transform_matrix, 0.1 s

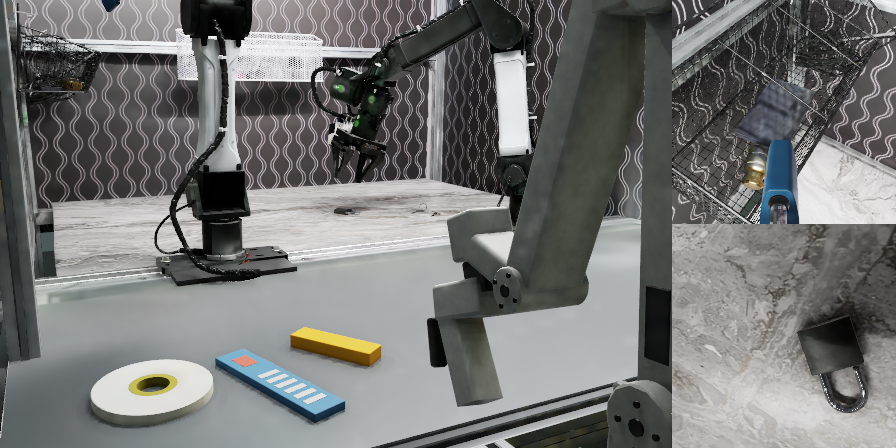R 280 -52 95, 20 27 -94, 17 -96 -24, 59. L 375 388 464, 79 47 -41, 52 -85 3, 5. Camera -944 541 271, 89 -41 -21, -42 -91 0
right matrix: 0.964 0.172 0.203 0.280 0.113 -0.955 0.274 -0.052 0.241 -0.241 -0.940 0.095; gripper: 0.059
left matrix: 0.331 0.524 0.785 0.375 0.240 -0.851 0.467 0.388 0.913 0.034 -0.407 0.464; gripper: 0.005

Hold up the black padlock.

right matrix: 0.929 0.307 0.204 0.277 0.278 -0.947 0.162 -0.062 0.243 -0.094 -0.966 0.078; gripper: 0.058
left matrix: 0.372 0.532 0.761 0.369 0.230 -0.847 0.479 0.391 0.899 -0.003 -0.437 0.460; gripper: 0.000
